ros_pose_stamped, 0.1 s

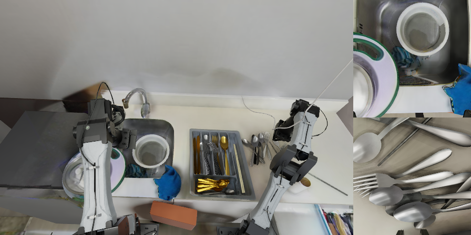R 426 -444 125, 9 3 -100, -89 45 -7, 16. L 274 277 293, 43 -1 -90, 0 -100 1, 92. Camera -69 72 877, 63 0 -78, 3 -100 3
right_pose: {position: {x: 0.4261, y: -0.4441, z: 0.1246}, orientation: {x: -0.525, y: 0.849, z: -0.011, w: 0.048}}
right_gripper: {position: 0.0158}
left_pose: {position: {x: 0.2738, y: 0.2766, z: 0.2932}, orientation: {x: 0.975, y: 0.000, z: 0.220, w: 0.005}}
left_gripper: {position: 0.0922}

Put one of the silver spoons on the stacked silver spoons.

right_pose: {position: {x: 0.4186, y: -0.4722, z: 0.1175}, orientation: {x: -0.406, y: 0.913, z: -0.016, w: 0.045}}
right_gripper: {position: 0.0149}
left_pose: {position: {x: 0.2739, y: 0.2767, z: 0.2935}, orientation: {x: 0.975, y: 0.000, z: 0.221, w: 0.005}}
